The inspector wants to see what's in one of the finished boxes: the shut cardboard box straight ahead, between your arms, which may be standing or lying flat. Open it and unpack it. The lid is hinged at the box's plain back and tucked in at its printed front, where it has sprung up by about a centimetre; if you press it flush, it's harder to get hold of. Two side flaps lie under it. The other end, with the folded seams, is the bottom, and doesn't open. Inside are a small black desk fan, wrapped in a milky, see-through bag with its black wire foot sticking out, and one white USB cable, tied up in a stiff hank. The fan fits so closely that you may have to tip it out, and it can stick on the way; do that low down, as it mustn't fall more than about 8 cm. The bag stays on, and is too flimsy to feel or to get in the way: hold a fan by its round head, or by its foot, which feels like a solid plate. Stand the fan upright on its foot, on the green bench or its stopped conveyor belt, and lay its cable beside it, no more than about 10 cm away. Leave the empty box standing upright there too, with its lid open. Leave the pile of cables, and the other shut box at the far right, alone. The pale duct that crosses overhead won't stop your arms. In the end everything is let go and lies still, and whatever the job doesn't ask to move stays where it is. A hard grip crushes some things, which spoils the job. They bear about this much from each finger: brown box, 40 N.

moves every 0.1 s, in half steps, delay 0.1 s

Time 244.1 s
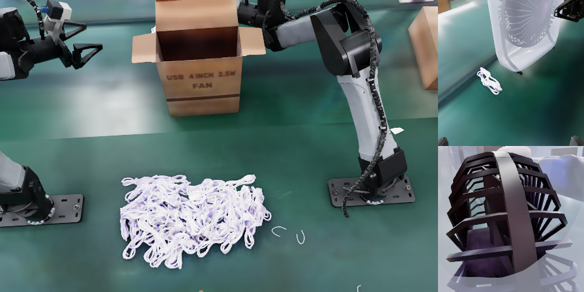C564 R488668440406503533533504594071 L418663410577528557560499420085

R500518498
R500516500
R500520500
R500522500
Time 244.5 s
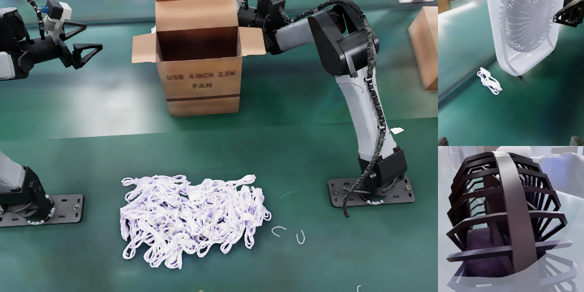C564 R488670440406502533533504594071 L418663410577528557560499420085

R500522500
R500522500
R500524500
R500522500
